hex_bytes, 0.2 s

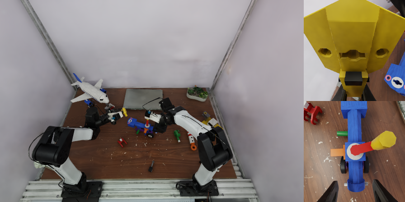R 28 789 439, -47 87 15, 33 1 94, 55. L -179 737 519, 79 13 60, 35 70 -62, 23. Camera 896, 0 78 63, 100 -1 0

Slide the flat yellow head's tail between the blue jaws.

8008008008008008006EA800800800800800800E4E
